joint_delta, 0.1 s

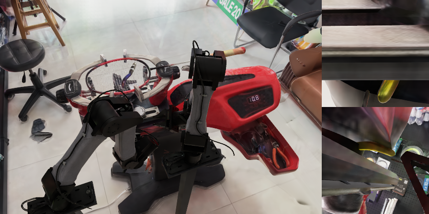R joints -29 99 13 6 -62 76, 213 -170 913, 49 74 -45, -86 36 -36, 28. L joints -74 137 40 40 -59 -52, 233 -46 838, 91 -4 -42, -5 -100 -2, 45. Camera -367 23 1752, 59 -22 -77, -35 -94 0

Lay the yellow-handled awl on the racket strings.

R500500500500500500499 L510527474630515585501
